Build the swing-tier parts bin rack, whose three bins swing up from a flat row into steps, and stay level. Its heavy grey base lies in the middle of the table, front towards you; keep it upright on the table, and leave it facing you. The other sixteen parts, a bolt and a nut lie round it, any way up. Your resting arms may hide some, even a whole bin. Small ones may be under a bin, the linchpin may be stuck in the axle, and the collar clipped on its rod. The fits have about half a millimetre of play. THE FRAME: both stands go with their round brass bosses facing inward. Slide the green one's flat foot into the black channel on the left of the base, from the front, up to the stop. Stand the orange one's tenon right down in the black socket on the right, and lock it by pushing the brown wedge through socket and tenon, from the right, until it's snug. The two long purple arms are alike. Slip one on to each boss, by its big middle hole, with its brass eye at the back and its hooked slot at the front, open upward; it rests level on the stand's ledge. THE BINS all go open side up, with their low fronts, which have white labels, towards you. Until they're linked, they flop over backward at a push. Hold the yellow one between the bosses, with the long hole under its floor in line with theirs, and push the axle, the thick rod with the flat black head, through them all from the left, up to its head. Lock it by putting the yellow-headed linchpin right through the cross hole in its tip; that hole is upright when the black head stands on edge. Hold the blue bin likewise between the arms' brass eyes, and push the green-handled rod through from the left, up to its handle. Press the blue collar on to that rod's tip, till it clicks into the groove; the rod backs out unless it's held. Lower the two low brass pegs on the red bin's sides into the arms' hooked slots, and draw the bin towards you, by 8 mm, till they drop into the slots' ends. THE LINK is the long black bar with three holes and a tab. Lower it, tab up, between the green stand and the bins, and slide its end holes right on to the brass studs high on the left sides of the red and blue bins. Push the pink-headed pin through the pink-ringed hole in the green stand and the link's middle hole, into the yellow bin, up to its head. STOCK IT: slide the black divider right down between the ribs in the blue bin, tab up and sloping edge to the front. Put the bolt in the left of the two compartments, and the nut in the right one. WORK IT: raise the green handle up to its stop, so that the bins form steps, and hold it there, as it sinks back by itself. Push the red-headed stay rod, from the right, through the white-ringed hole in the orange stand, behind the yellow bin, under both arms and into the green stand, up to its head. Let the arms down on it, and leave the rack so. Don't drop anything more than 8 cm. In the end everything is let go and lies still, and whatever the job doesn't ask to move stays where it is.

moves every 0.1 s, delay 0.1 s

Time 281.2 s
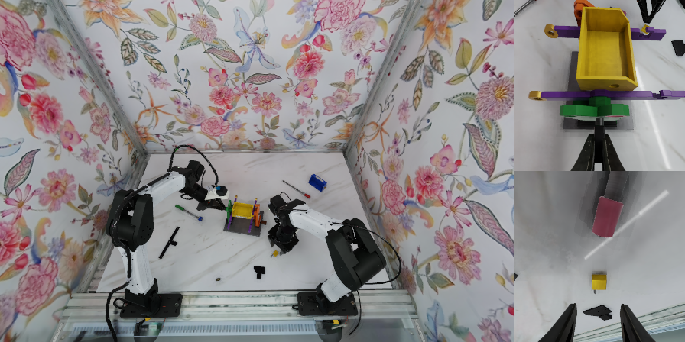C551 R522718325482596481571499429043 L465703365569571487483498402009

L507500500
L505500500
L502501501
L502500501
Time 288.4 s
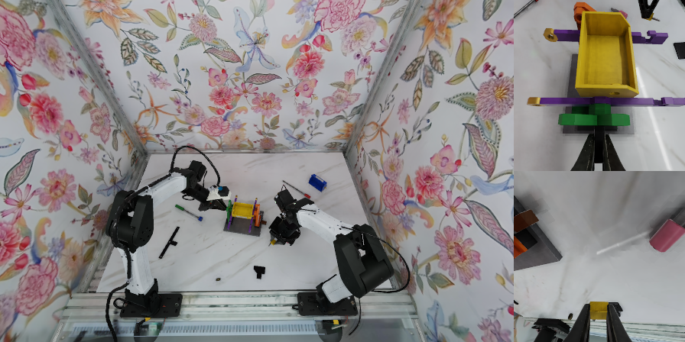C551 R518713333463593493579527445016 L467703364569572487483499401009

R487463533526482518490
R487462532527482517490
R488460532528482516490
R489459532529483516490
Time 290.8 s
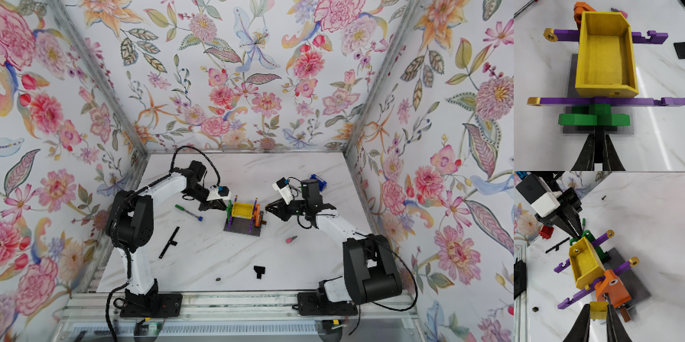C551 R511691360416546528550545574016 L467703364569572487483499401009

R498484504535485505490
R499485503535485505490
R496488503530488504490
R494490503525490504490
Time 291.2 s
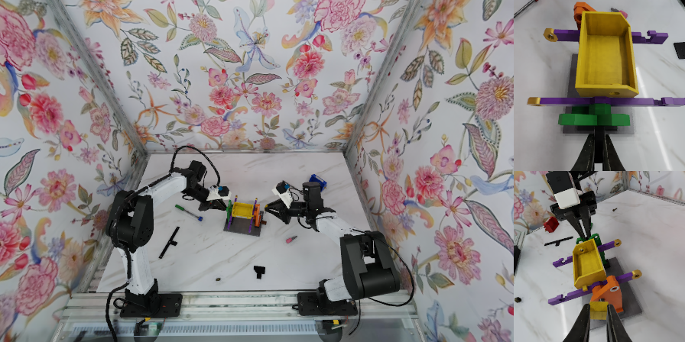C551 R510691360411537527538527588016 L467703364569572487483499401009

R492491503520492503490
R492492503517493503490
R492492503516494503490
R492494501515494503490
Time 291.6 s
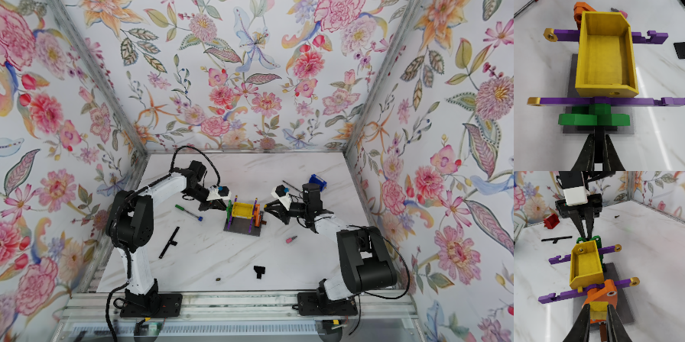C551 R509692361409532528533513593016 L467703364569572487483499401009

R492495501514494503490
R494492501512495503490
R495489502510496503490
R497488501509496503490
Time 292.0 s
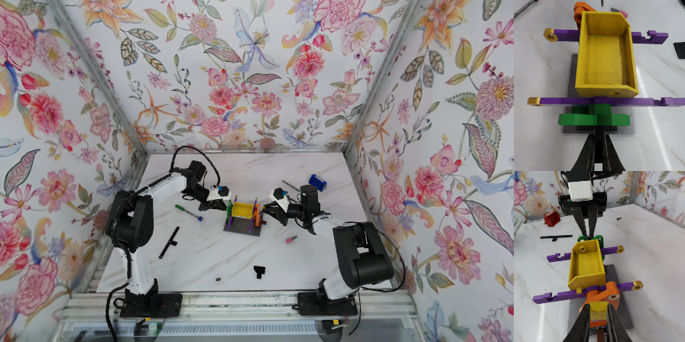C551 R507693361409530527531508595016 L467703364569572487483499401009

R497488501508496503490
R498489500507497503490
R498490500507497503490
R498491500506497502490
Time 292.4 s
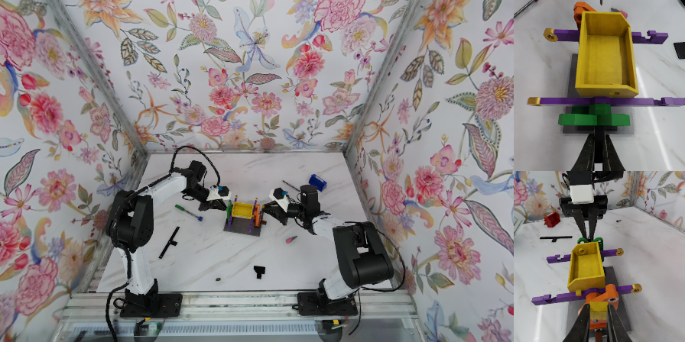C551 R507693361408529527530506595016 L467703364569572487483499401009

R498490500506497502490
R498490500506497502490
R498490500506497502490
R498490500506497502490
R498490500506497502490
R498490500506497502490
R498491500505497502490
R499492501505498502490
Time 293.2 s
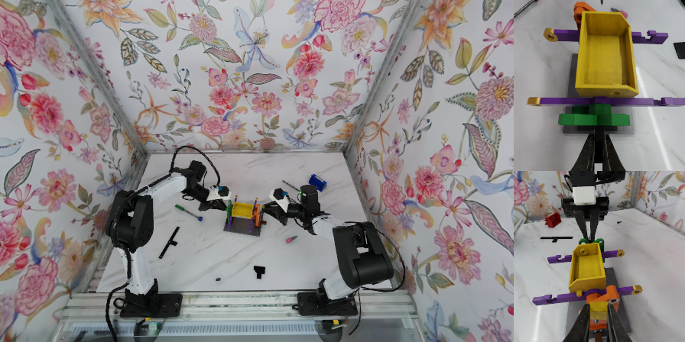C551 R507692361408528527529504596016 L467703364569572487483499401009

R499493501503499501490
R500495502503499501490
R500496502
R500496502
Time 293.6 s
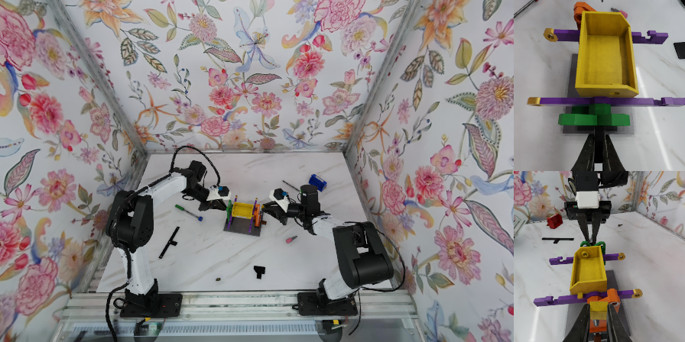C551 R506691361407527526528503596016 L467703364569572487483499401009

R500496502
R500496502
R500496502
R500497502
R500497502
R500497502
R499500502
R497503502
R496506502
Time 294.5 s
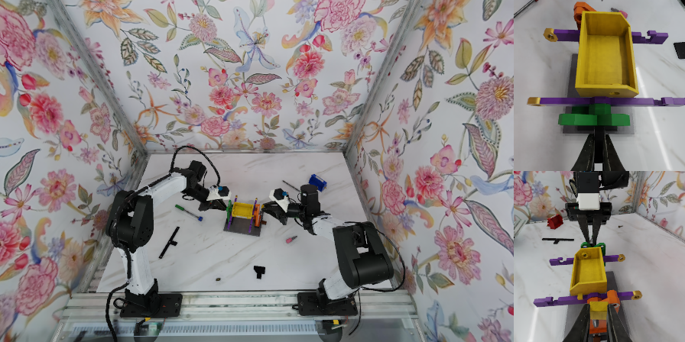C551 R506691361407526526527501596016 L467703364569572487483499401009

R495509501
R497508501
R498509501
R498509502
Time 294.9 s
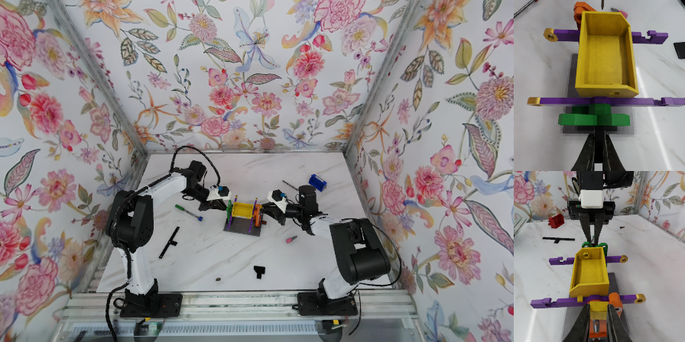C551 R505692361406525525526500597016 L467703364569572487483499401009

R499510502
R500508502498502499490
R501506503498502499490
R501504503498502499490
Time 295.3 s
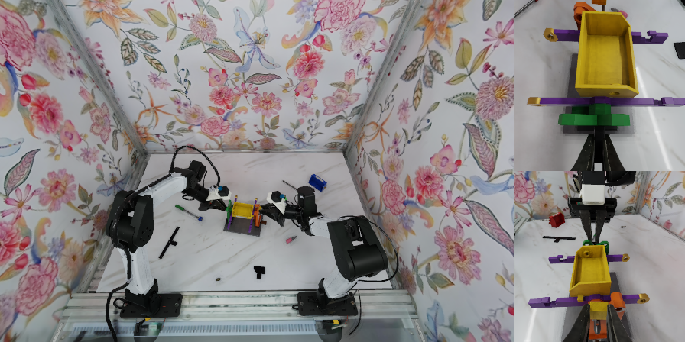C551 R504694361406525524525500597016 L467703364569572487483499401009

R501504503498502499490
R501504503498502499490
R501504503498502499490
R501504503498502499490
R501503503
R501502502
hold
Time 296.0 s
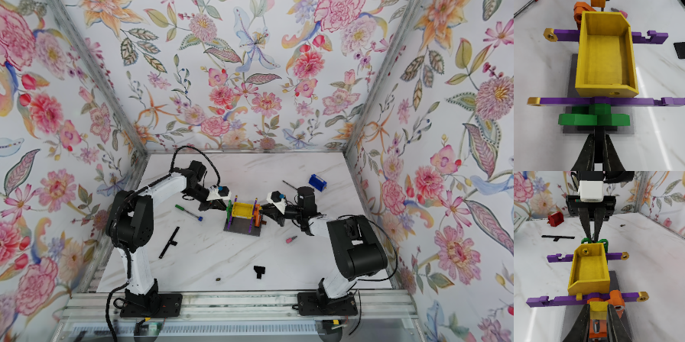C551 R504695361407526525526500597016 L467703364569572487483499401009

hold
hold
hold
hold
hold
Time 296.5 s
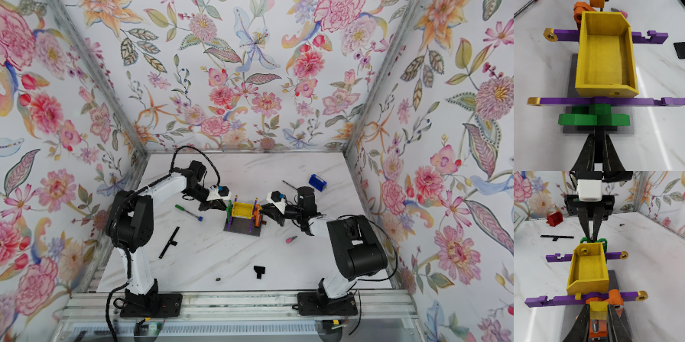C551 R504695361407526525526501596016 L467703364569572487483499401009

hold
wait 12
R501499501
R502498502
R502498502
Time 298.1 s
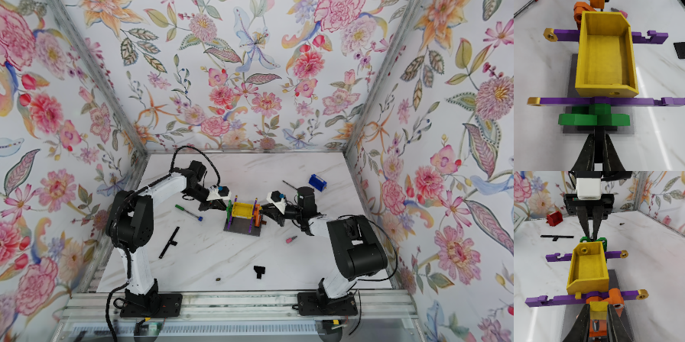C551 R504695361407527525527502596016 L467703364568572487483499401009

R501498502
hold
hold
hold
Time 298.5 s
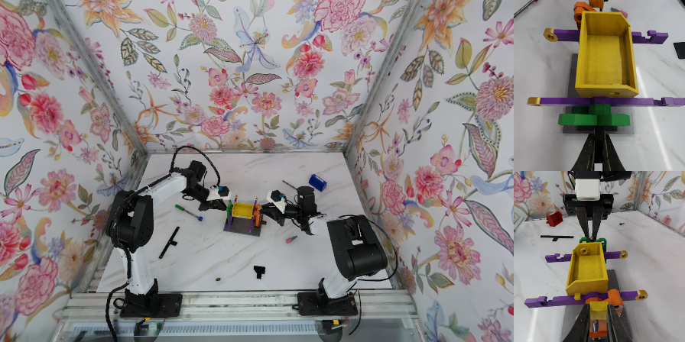C551 R504695362407527525527502596016 L467703364568572487483499401009

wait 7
R500500499
R501499498
hold
hold
hold
hold
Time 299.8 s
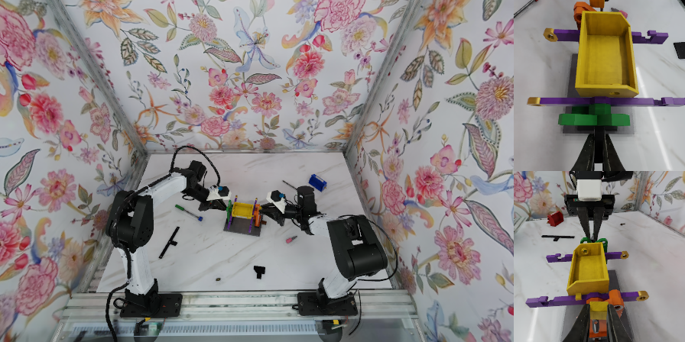C551 R504695362407527524526502597016 L467703364568572487483499401009

hold
hold
hold
hold
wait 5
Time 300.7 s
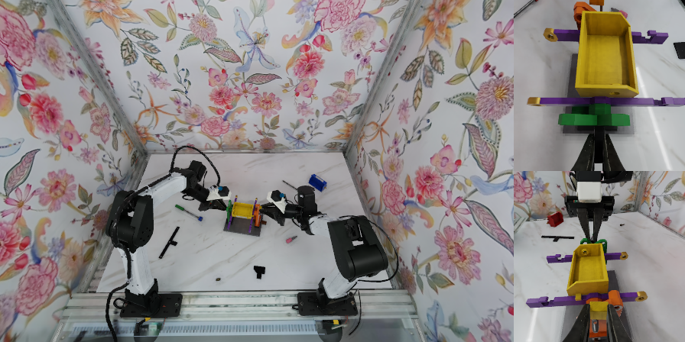C551 R504694362407526525526501597016 L467703364568572487483499401009

R499503499
R498505498
R498505498
R498505499
R498503500
R498503500
R498504500
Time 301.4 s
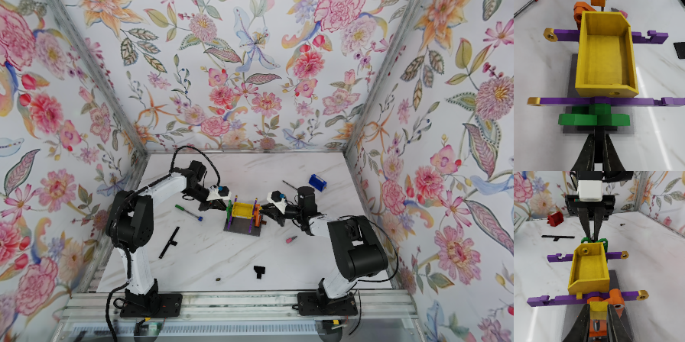C551 R504695361407526525526501597016 L467703364568572487483499401009

R498504500
R498504500
R498504500
R498504500
R499504500
R499504501
R500504501
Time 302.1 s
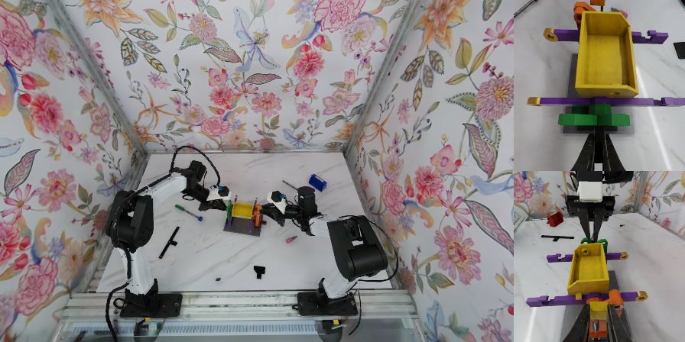C551 R504695361407526525526500597016 L467703364568572487483499401009

R500503501
R500503501
R500503501
R500503501
R500503501
R500503501
hold
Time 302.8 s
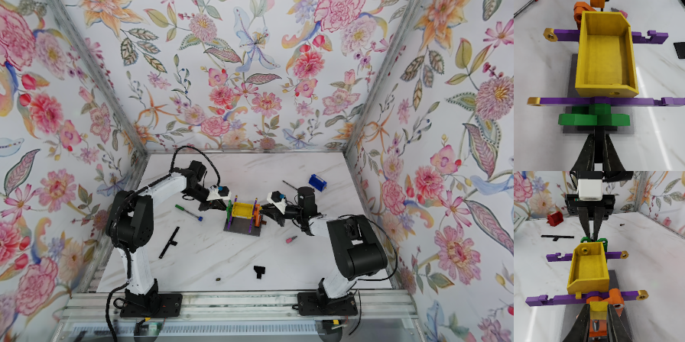C551 R504695361407526525526501597016 L467703364568572487483499401009

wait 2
R500502500
R500503500
R500503500
R500504500
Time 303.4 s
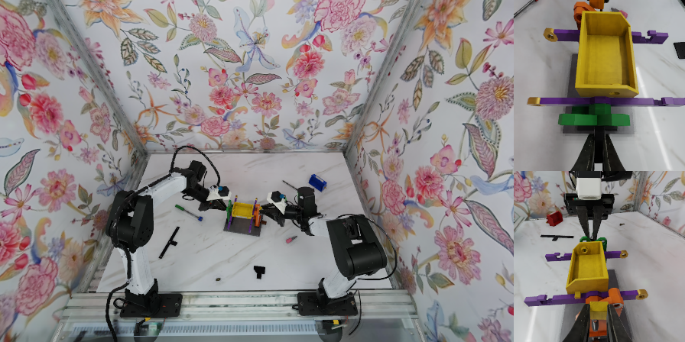C551 R504696362407526525526501596016 L467703364568572487483499401009

R500505499
R500506499
R500507499
R500507499
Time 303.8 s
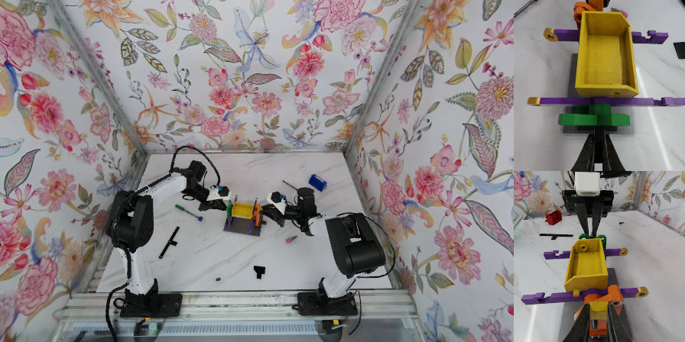C551 R504697362407526525527501596016 L467703364568572487483499401009

R500507499
R500506499
R500504499
R500502499
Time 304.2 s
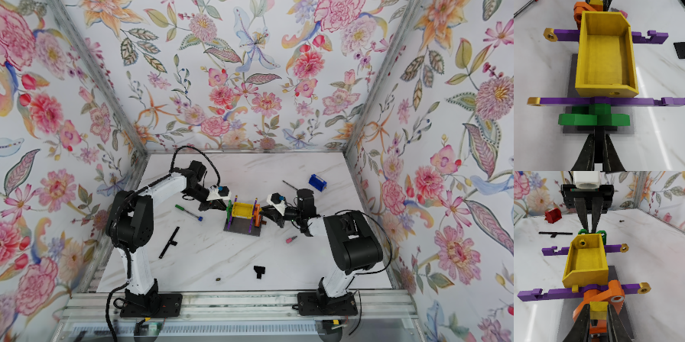C551 R504699362407526526527501596016 L467703364568572487483499401009

hold
R500502499
R500502499
hold
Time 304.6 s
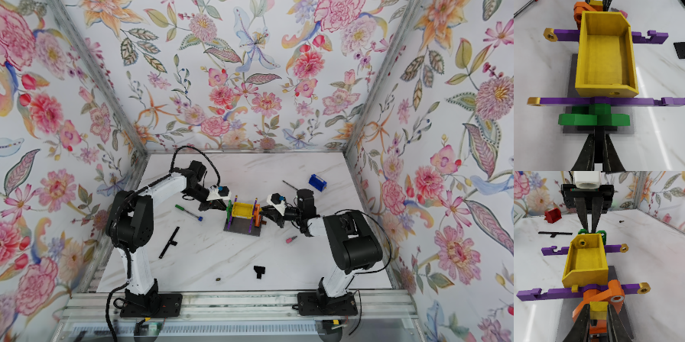C551 R504699362407526526527501596016 L467703364568572487483499401009

R500502498
R500501499
R500501499
R500502499
hold
hold
R500501499
hold
R500502499
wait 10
R500500499
R500499500500500500490
R500499500500500500514
R500499499500500500514
R500499500500500500512
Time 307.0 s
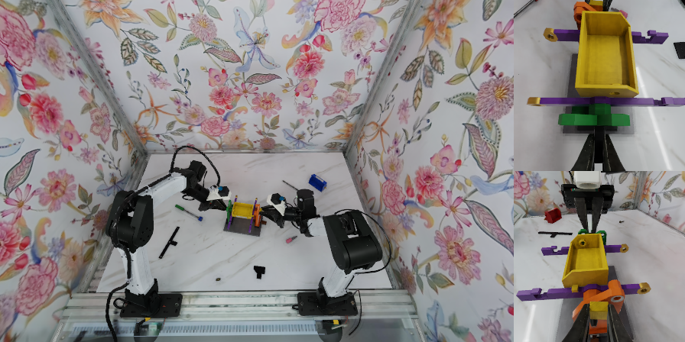C551 R504700362407526526527501596023 L467703364568572488483499401009

R500497500
R500495501
R500495502
R500495502
R500494502
R508493501 L500500500
R515491500503501501500
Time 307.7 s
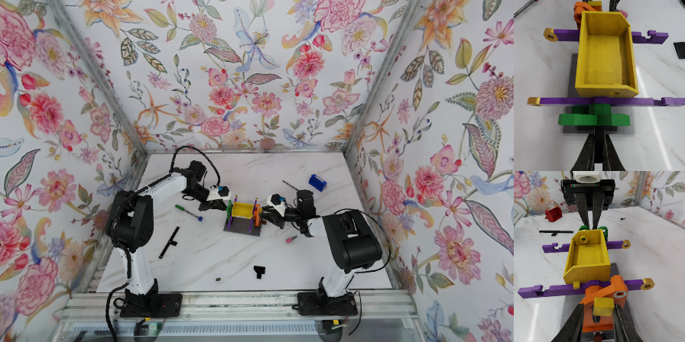C551 R505701361407527525527503596029 L467703364568572488483499401009

R519489497503500501500 L500500501505500499492
R520485496505499501500 L500500501509500499492
R514482495506498501500 L501500501509500499492
R509481495507497501500 L501500503511501498492
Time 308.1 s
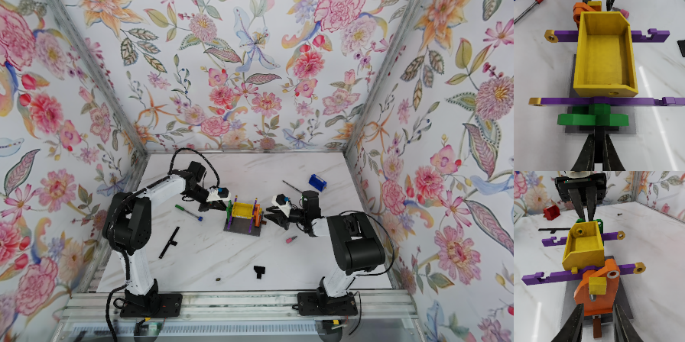C551 R510702361408529526529506595029 L467703364569572490484503401009

R506480496506497501500 L501500503511501498492
R505480497506497501500 L501500502511501498492
R505478499506498502500 L501500503511501498492
R505477501507498502500 L501500503511501498492
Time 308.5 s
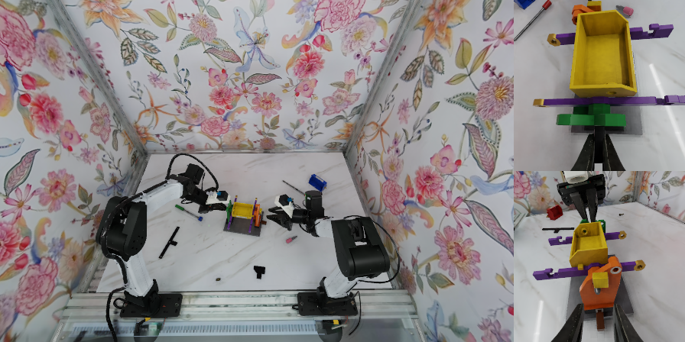C551 R512700359408529525528506596029 L467703364570571499484514402009

R505476502507498502500 L501500502511501498492
R504476503507498501500 L501500502509501499492
R502478504508498501500 L501500503511501498492
R501480504508499501500 L501501503513501498492
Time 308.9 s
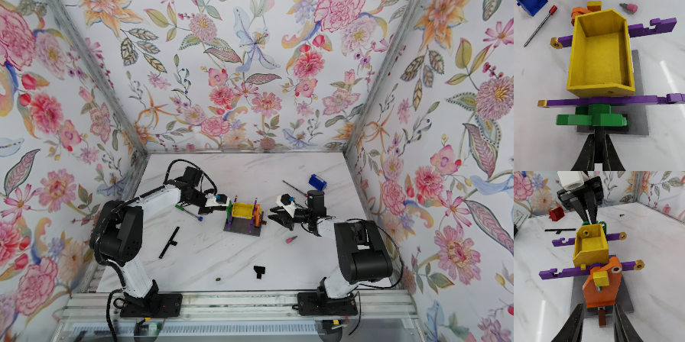C551 R513698358408529525528507596029 L466703364571570505484523404009

R501482503508499502500 L501500503516501497492
R501482504508499502500 L501500503517501497492
R501483504508499502500 L501500503513501498492
R501483504508499502500 L501500504508501499492
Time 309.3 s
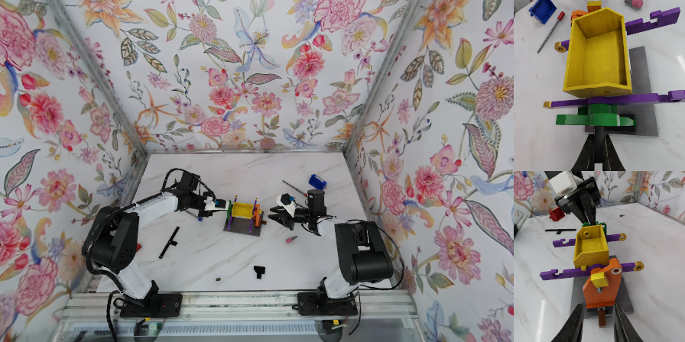C551 R513698358408529525527507596029 L466703364572567515485536408009

R501483504508499502500 L501500503504501500492
R501483504508499502500 L501500503
R501483504508499501500 L501500503
R501483504508499501500 L501500503
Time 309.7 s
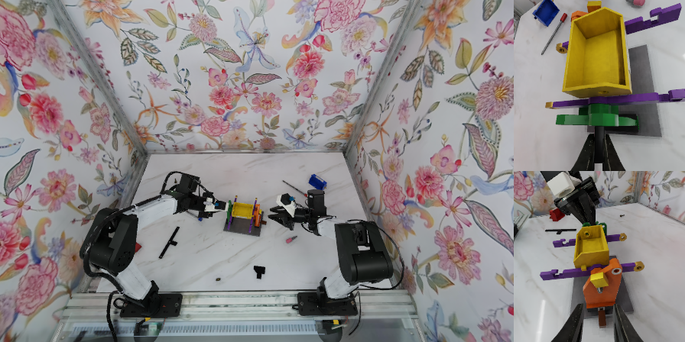C551 R513697358407529525527506596029 L467703364573566518485540410009

R501484504507499501500 L501500503
R501486503506499501500 L501500503
R501487503506499501500 L501500503
R500487504506499501500 L501500503
R500488503505499501500 L501500503
R500487504505499501500 L501500503
R500487504505499501500 L501500503
R500488504505499501500 L501500503
R500488504505499501500 L501501503
R500488504505499501500 L500500503
R500488504505499501500 L500500503
R500488504505499501500 L501501503
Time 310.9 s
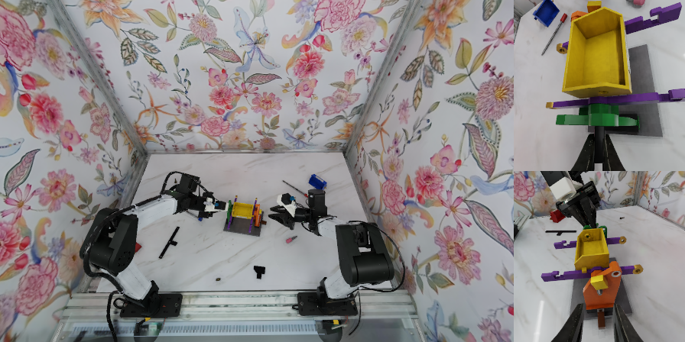C551 R514696358407528525527505596029 L467703364573566518485541410009

R501489503505500501500 L501501502
R501492502504500500500 L501501502
R500496501 L500500503
L500500503
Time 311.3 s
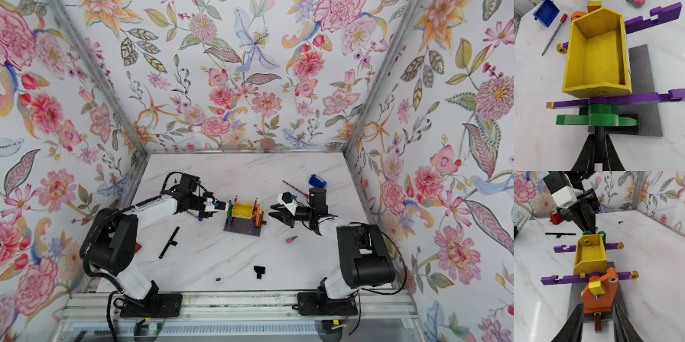C551 R514694359407526525527502596029 L467703364573566518485541410009

L500501502
L500500502
L499500501500500500492
L498500500
L498500500500500500523
L498500500500500500523
L497500500500500500518
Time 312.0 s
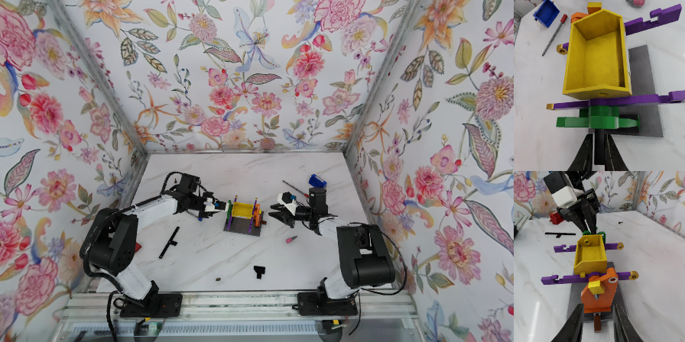C551 R514694359407526525526501596029 L467703364573565518484542410021

L493503502
L492503502
L493503502
L492503502
L493503502
R496496514499499498514 L490501502
R492493528498498496514 L488498502
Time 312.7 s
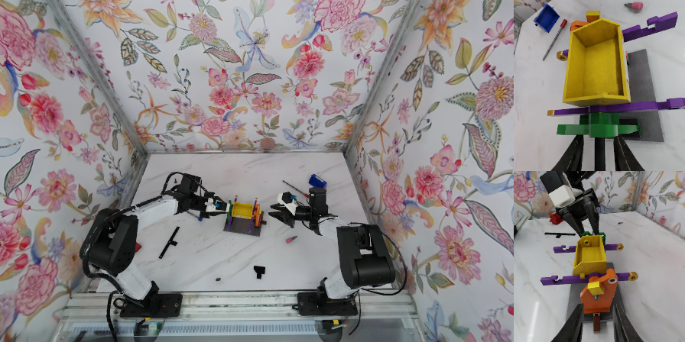C551 R514693360407526525526500596032 L468702364574565517484542411030

R492494533497498495508 L487497502498498501500
R490503531493498493500 L483494501498498501500
R490510527490499492500 L480491502498497502500
R490511526490499491500 L479490502498497502500
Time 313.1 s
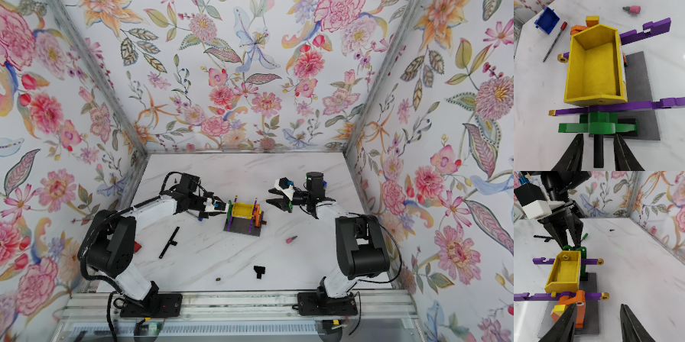C551 R511685371407527525525494597042 L468701363575565517483542411030

R489509528490498490500 L476487504498497502500
R487509528489497489500 L472485506497497503500
R487511526489497489500 L471486506497497503500
R486519523489496488500 L465495511494495504519
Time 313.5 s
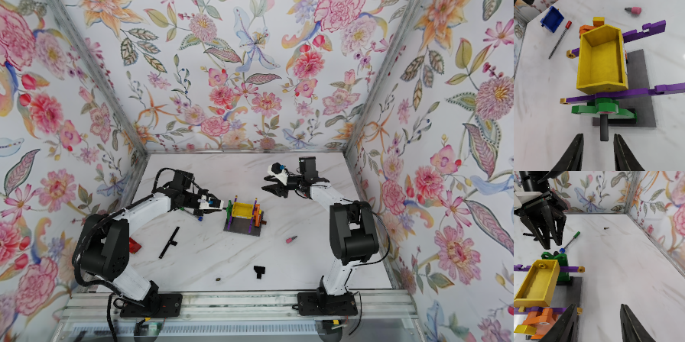C551 R507681383409533523522492597042 L463697363574565518485542411030

R485527521488496487500 L460505515491494505519
R485531521488495486500 L456512519489493506510
R484540517488494485500 L454521519487493506500
R485546514488493485500 L453527514484494506500
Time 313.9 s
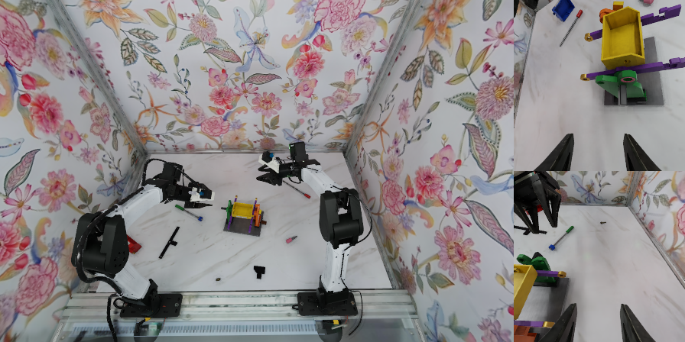C551 R501681396412544518516491598042 L453693370571567522489541409049

R486550510488493485500 L454527511484494505500
R486555505488492484500 L453525509484494505500
R486557501489491484500 L452525507484494504500
R487556498489491485500 L453525505484494503500
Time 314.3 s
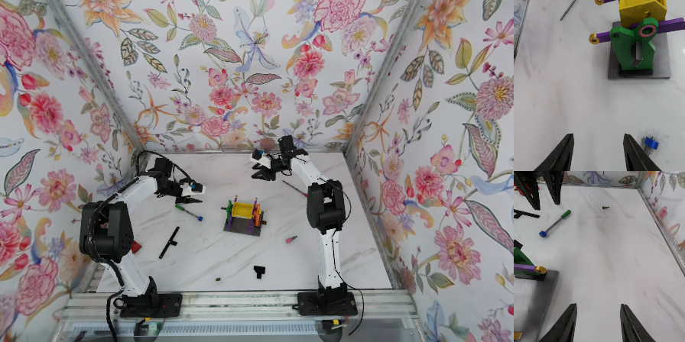C551 R494690404417554511508492599042 L440697377568571520494532405049

R493546493489494488500 L451526502484494502500
R500535488490497491500 L450526498483494502500
R504525487491499494500 L452525496483494501500
R504519490492499496500 L451525493483494500500
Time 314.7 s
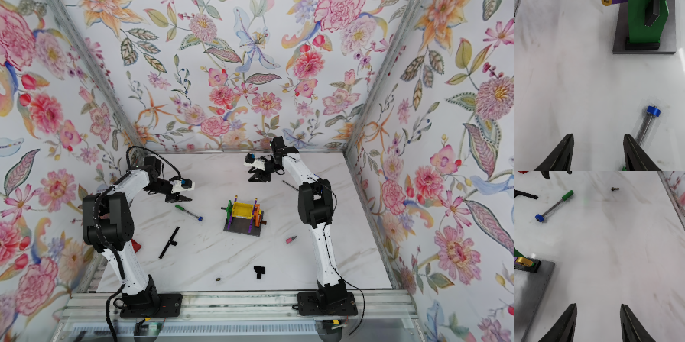C551 R491698405422562504501495600042 L427702381566573518501523403049

R503517490493499497500 L452525490482495499500
R502517491493499497500 L455524488483495499500
R502517492493500498500 L466520487485497499500
R502517493493500498500 L474522484486498499500
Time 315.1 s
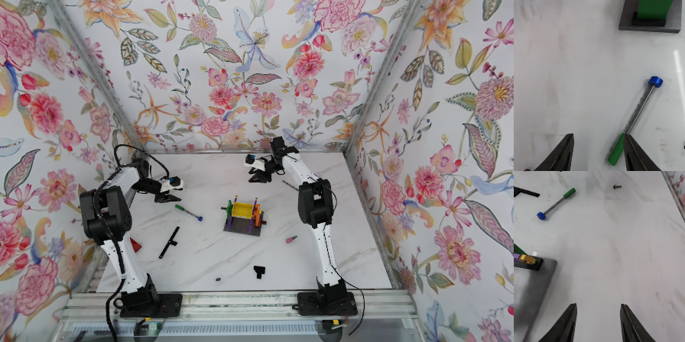C551 R491698404422563503500495600042 L415705383566574516506516402049

R502517493493500498500 L478523485487499499500
R502517493493500498500 L478525485487498499500
R502517493493500498500 L478524486488498499500
R502517493493500498500 L480522486489498499500
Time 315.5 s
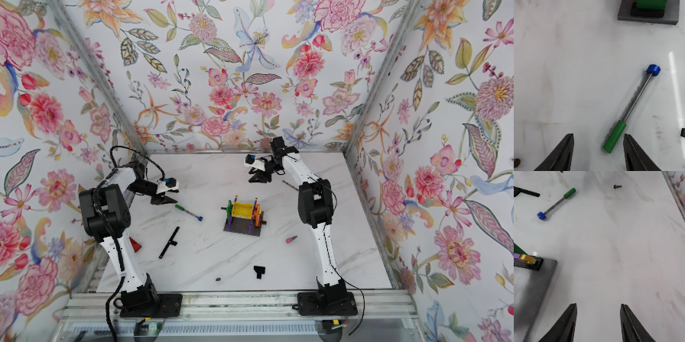C551 R491698404422563503500495600042 L410709382567573513508511401049

R502517493493500498500 L483520487489498499500
R501516494494500498500 L484519487489498499500
R501514495495500498500 L484519487489498499500
R501508497497500499500 L483519487490498499500
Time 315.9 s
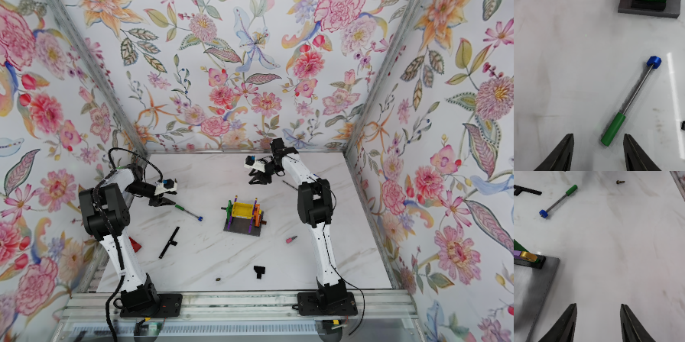C551 R492701403423564501500499600042 L407712381567573513509509401049

R500504498 L484517487490498499500
R500503498 L487516487490498500500
R500503498 L489514487490499500500
R500503499 L491513487490499500500
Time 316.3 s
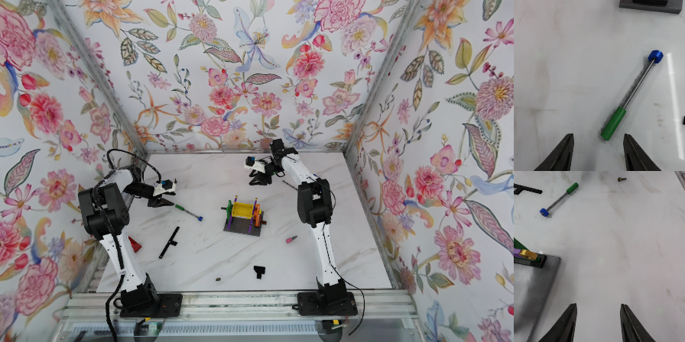C551 R492702403423564500500500600042 L406713381567573513510508401049

R500503499 L490513487490499500500
R500503499 L491514487490499500500
R500503499 L491514487490499500500
R500503499 L491514486490499500500
R500503499 L491514486490499500500
R500503499 L491514486490499500500
R500502499 L491514486490499500500
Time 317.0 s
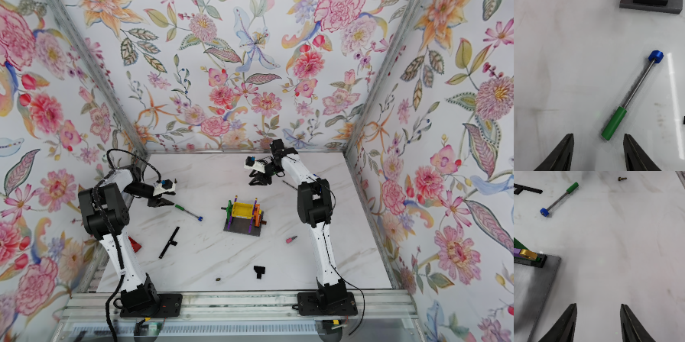C551 R492702403423564500500500600042 L405713381567573513510508401049

L491514486490499500500
L491512488491499500500
L493507491494499500500
L497502495497500500500
